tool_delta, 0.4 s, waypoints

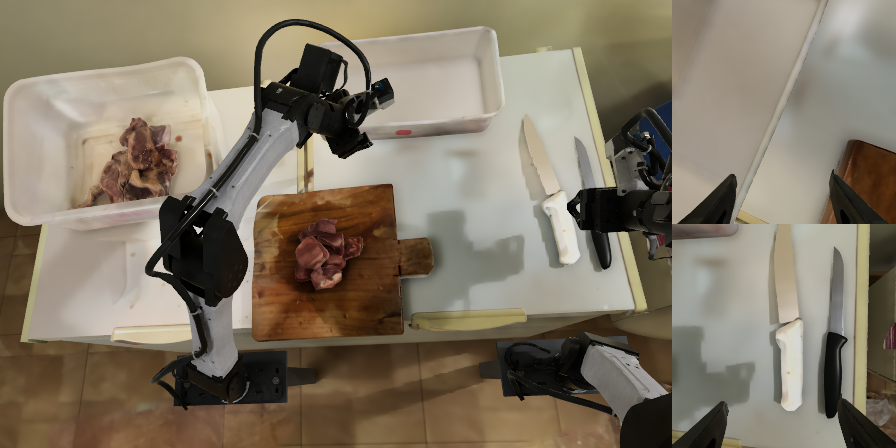R 329 742 263, -16 89 42, 99 14 8, 75. L -59 763 449, 44 85 28, 37 12 -92, 63. Camera 901, -13 94 32, 99 14 0

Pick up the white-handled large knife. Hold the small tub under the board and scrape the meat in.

R465503546509500501499 L531510528488512529499
